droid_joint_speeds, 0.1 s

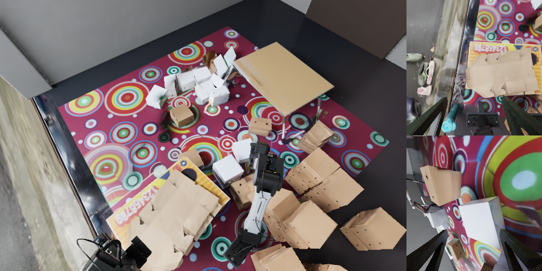R joints -61 130 62 19 -2 82, 249 -575 131, 36 -56 -75, -48 58 -66, 90. L joints 14 76 99 -85 5 12, 269 196 506, 47 2 -88, 2 -100 -2, 92. Camera 85 36 1260, 35 -37 -86, -72 -69 0

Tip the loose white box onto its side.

[0.02, 0.41, 0.21, 0.13, 0.02, 0.02, 0.02, 0.00, 0.00, 0.00, 0.00, 0.00, 0.00, 0.00]
